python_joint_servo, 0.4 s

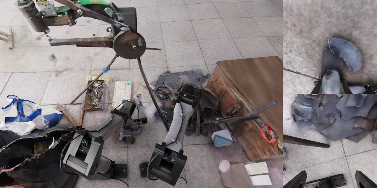R joints -27 74 68 -78 0 -6, 199 -230 153, 7 -3 -100, -34 -94 1, 81. L joints -27 81 42 -39 3 53, 227 17 23, 15 -13 -98, -97 -19 -13, 29. Camera -108 -50 901, 55 -1 -84, -5 -100 -2
right.servo_j([-0.463, 1.300, 1.179, -1.362, 0.008, -0.111])
right.gripper.move(0.081)
left.servo_j([-0.473, 1.419, 0.734, -0.674, 0.057, 0.917])
left.gripper.move(0.029)

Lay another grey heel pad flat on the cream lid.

right.gripper.move(0.080)
left.servo_j([-0.471, 1.368, 0.800, -0.821, 0.051, 0.922])
left.gripper.move(0.024)
